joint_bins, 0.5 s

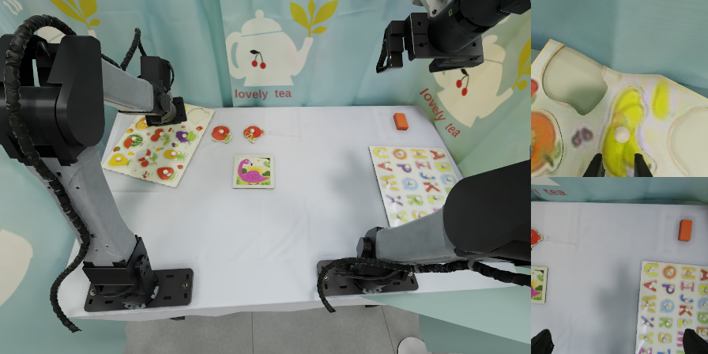R joints -13 78 99 -84 -7 -12, 279 -274 313, 47 1 -88, 1 -100 -1, 93. L joints -3 111 61 0 -9 -10, 469 229 32, 63 13 -77, 18 -98 -2, 23. Camera -104 3 580, 54 -6 -84, -6 -100 3

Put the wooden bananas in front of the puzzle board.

128 128 128 128 128 128 255 129 137 131 135 129 129 67
